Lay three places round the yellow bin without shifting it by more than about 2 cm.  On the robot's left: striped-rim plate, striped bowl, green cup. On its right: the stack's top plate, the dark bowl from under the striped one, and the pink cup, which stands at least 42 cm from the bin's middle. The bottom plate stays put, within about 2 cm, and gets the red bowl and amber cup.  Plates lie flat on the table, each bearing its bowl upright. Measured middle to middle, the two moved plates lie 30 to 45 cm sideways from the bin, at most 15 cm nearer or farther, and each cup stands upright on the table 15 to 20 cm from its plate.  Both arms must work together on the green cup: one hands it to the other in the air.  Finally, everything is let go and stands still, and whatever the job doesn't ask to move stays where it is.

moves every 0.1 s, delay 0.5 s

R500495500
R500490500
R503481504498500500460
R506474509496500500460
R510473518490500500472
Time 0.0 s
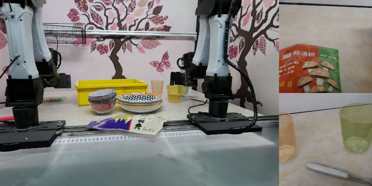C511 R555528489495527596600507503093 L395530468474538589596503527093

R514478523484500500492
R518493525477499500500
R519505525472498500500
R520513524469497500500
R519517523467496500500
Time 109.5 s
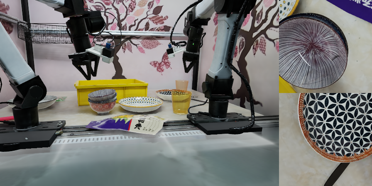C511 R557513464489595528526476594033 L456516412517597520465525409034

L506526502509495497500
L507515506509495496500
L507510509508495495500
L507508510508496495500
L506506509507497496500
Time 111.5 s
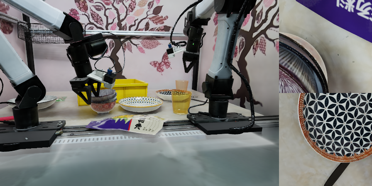C511 R557513464489595528526476594033 L457536409517595525466529410052

L502498505504499499500
L502498505504499498500
L503497505504499498500
L503497505504499498500
L502497505504499498500
L502497505504499498500
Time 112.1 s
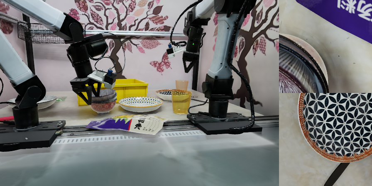C511 R557513464489595528526476594033 L457537409517595525467529410052

L502497505504499498500
L502497505504499498500
L502497505504499498500
L502498504503499499500
L502498503
L501499502
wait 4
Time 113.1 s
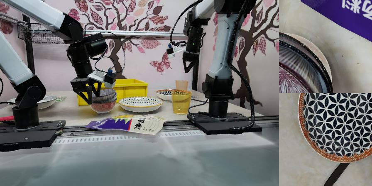C511 R557513464489595528526476594033 L458536410518595527467532411052

hold
L501499500500499499460
L501500500500499499460
L501500500500500500467
L501500500500500500487
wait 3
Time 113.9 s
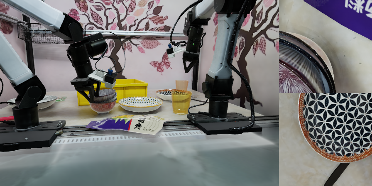C511 R557513464489595528526476594033 L458536410518594528468532411023

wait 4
L500496499
L499492499
L499479499500498500497
L499466499500496500498
L499453501500494500498
L500445503501492498498
L498448503502491499498
R496500498499501500500 L486454503501488500498
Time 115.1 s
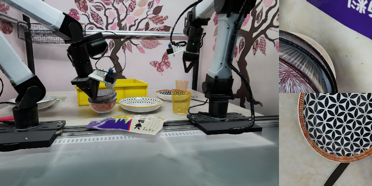C511 R557513464489595528526476594033 L458536410517594528468533411003

R492500497 L476458504500486502498
R491500496498502500500 L474464505500487502498
R484501493497504501500 L467469509501487502498
R480502491496506501500 L461474511502488502498
R476502489495507501500 L457476512502488502498
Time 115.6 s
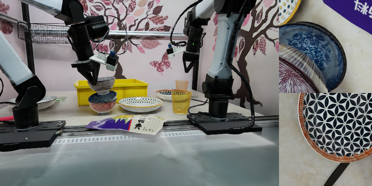C511 R557513464489595528526476594033 L458520410516595528475531408003

R472503487493509501500 L457476512503491501498
R469504486492510501500 L459477512503493500498
R466503485492511501500 L459478512503494500498
R476499491495511501500 L473482508503498500498
R475496492496512501500 L474486509503499500498
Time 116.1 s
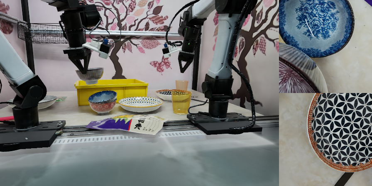C511 R550513462487596526525478594033 L447511413508596527492528404003

R471496492495512502500 L471490510503498500498
R464497490494511502500 L463491514503494500498
R460498488493512502500 L461497516504494501498
R460498487493512503500 L464503517504495501498
R459497487493513503500 L465508519504496501498
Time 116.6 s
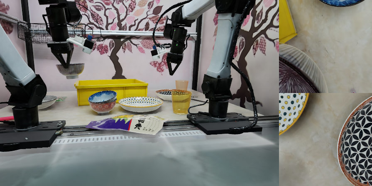C511 R537516456486598517531488594033 L430506418501596527507527404003

R460497487493513503500 L466515520504495501498
R459497487493513504500 L466520520504495501498
R459498486492512504500 L466520521505495501498
R470497490494510503500 L475512519506497501498
R469496490494510503500 L474512521506497502498
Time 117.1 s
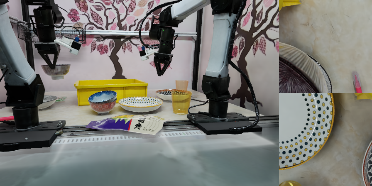C511 R522517451486598510538496592033 L415507421496597526521526406003

R466496489494510503500 L471515521506495502498
R459497486493510504500 L464521520505493502498
R468497489494508503500 L472515517505495502498
R468498489493509503500 L476514517506496502498
R464497489493509504500 L478516517506496503498
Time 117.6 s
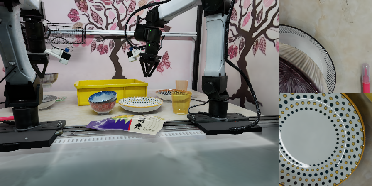C511 R507518446484599504547504588033 L402516424492597522532524408003

R457497487493509504500 L475522516505494503498
R457498484492508504500 L479524514504494502498
R461497486493509504500 L482519513505495503498
R468496490494509503500 L485514512506496503498
R473496492495507503500 L487510511506497503498
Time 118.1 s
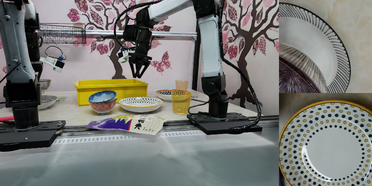C511 R494518441482598498554512583033 L392525428489597521540524412003

R480496494496506502500 L489506509505497503498
R484497494496505502500 L490504508505498503498
R486497495497504502500 L492503507504498503498
R486496495497503502500 L492503506504498502498
R486496495497502502500 L493503505503498502498
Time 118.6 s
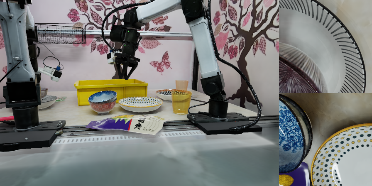C511 R480519436479597492559519578033 L388535430488597520545523414003

R486496496498502502500 L493503505503499502498
R487497495498502501500 L493502504503499502498
R488497496498502501500 L494502504503499502498
R490497497498502501500 L494501504503499502498
R493497498 L494499504503499502498
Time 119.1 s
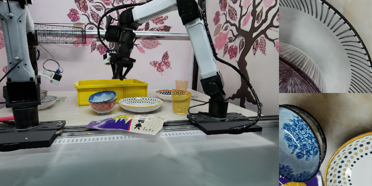C511 R475519435477597490563523575033 L387538431487597522545525415003

R495496498 L494498505503499502498
R496496498 L494498504502499502498
R496496498 L494498504502499502498
R496496499 L494498504502499501498
R496496499 L494498504502499501498
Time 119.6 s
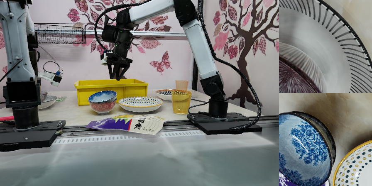C511 R472519434476597489564524573033 L387539431487597522545526415003

R496496499 L494498504503499501498
R496496499 L495498504502499501498
R495496499 L495498504
R496497499 L495498504
R498499498 L495498504
L495498504502499501498
L495498503
L496498503
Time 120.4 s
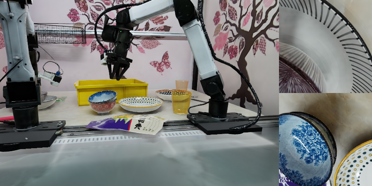C511 R471519434476596488564525572033 L387539431487597522545526415003

L497498502
L498498502
L498498502
L498498502
L498498502
